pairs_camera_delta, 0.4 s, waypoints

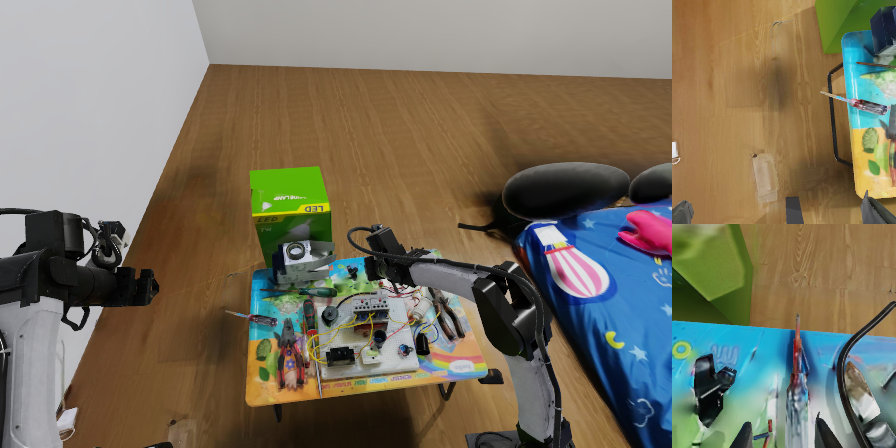R 115 120 1016, -15 7 99, 98 -15 16, 32. L -395 126 668, 0 24 97, 100 -3 1, 92. Camera 887, -2 -67 -74

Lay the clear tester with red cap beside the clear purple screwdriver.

R: position x=+8 y=-1 z=+2 rotation rx=+0.6 ry=+1.7 rz=+0.4 grip=-1 | L: position x=+0 y=+0 z=+0 rotation rx=+0.1 ry=+0.0 rz=+0.1
